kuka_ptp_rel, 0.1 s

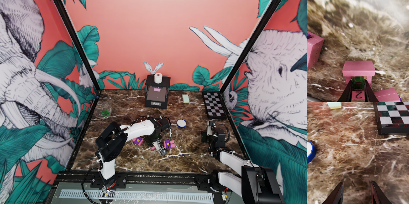R joints -1 66 13 17 1 2, 300 -308 50, 80 -3 -60, -5 -100 -1, 40. L joints -50 106 73 -56 -1 93, 215 55 34, 0 1 -100, -60 80 1, 21. Camera -115 53 863, 64 1 -77, 2 -100 1

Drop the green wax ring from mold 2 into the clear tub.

R: PTP_REL {A1 0.31, A2 -0.54, A3 0.59, A4 -1.22, A5 -0.28, A6 -0.35}
R: GRIP(40.0)
L: PTP_REL {A1 1.03, A2 -1.46, A3 1.15, A4 -1.93, A5 0.07, A6 -2.63}
L: GRIP(0.0)
